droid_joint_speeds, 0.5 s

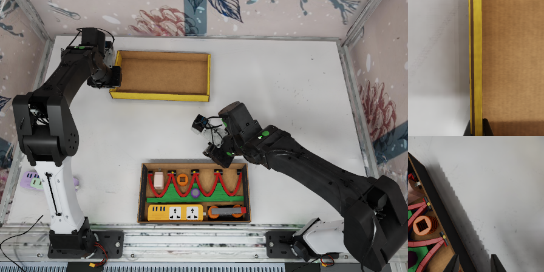R joints 39 88 57 -27 -16 -17, 256 -37 103, 20 53 -82, 87 -48 -10, 31. L joints -1 131 107 -46 1 0, 517 289 38, 32 -2 -95, -3 -100 1, 8. Camera -12 -4 847, 38 -2 -92, 0 -100 2

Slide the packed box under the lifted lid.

[-0.07, 0.04, -0.01, -0.12, -0.38, -0.67, 0.66, 0.00, 0.01, 0.01, -0.01, 0.00, 0.00, 1.00]
